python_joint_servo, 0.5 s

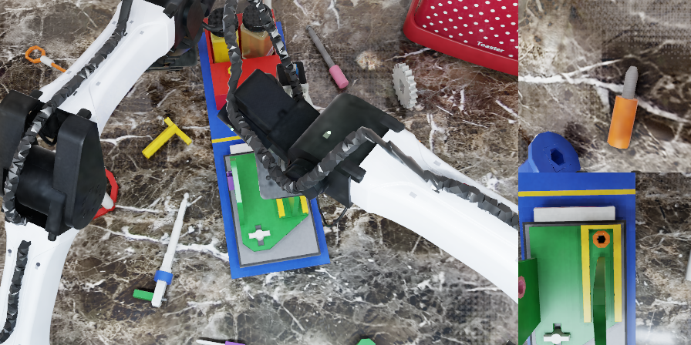R joints 50 98 88 -64 15 40, 274 -44 162, 35 4 -94, 13 -99 1, 35. L joints -23 142 125 -64 -30 -31, 505 176 51, 32 40 -86, 23 -91 -33, 23. Camera 1 -2 853, 36 1 -93, 0 -100 -1
right.servo_j([0.879, 1.718, 1.536, -1.115, 0.256, 0.706])
right.gripper.move(0.035)
left.servo_j([-0.401, 2.477, 2.189, -1.119, -0.521, -0.546])
left.gripper.move(0.023)

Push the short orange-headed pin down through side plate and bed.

right.servo_j([0.883, 1.729, 1.536, -1.179, 0.188, 0.701])
left.servo_j([-0.402, 2.458, 2.218, -1.030, -0.519, -0.528])
left.gripper.move(0.024)
